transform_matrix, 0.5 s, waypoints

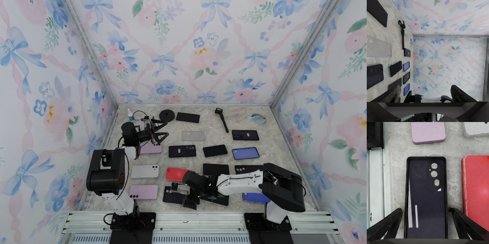R 113 71 19, 5 50 -86, 100 -10 0, 91. L 381 168 210, 38 -92 0, 0 0 100, 91. Camera -117 75 885, 63 0 -78, 0 -100 0
right matrix: 0.083 0.995 0.051 0.113 0.858 -0.097 0.504 0.071 0.506 0.002 -0.862 0.019; gripper: 0.091
left matrix: 0.924 0.004 0.381 0.381 0.381 -0.002 -0.924 0.168 -0.003 1.000 -0.004 0.210; gripper: 0.091

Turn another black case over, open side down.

right matrix: 0.083 0.996 0.044 0.113 0.861 -0.094 0.499 0.072 0.501 -0.003 -0.865 0.015; gripper: 0.092
left matrix: 0.923 -0.004 0.384 0.382 0.384 0.002 -0.923 0.168 0.003 1.000 0.004 0.209; gripper: 0.092
